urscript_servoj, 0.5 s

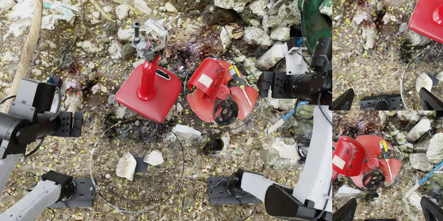R joints -13 77 99 -84 -6 -12, 276 -347 308, 47 0 -88, 1 -100 0, 95. L joints -17 58 70 -81 -4 -10, 190 255 231, 35 -4 -93, -11 -99 0, 95. Camera 0 2 883, 32 -6 -95, -1 -100 6
servoj([-0.2282, 1.3455, 1.7223, -1.4720, -0.1056, -0.2137]) # right
rq_move(0) # right
servoj([-0.2913, 1.0200, 1.2275, -1.4202, -0.0618, -0.1737]) # left
rq_move(0) # left

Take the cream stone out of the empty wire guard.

servoj([-0.7345, 0.9586, 1.0796, -1.4357, -0.1863, -0.6005]) # left
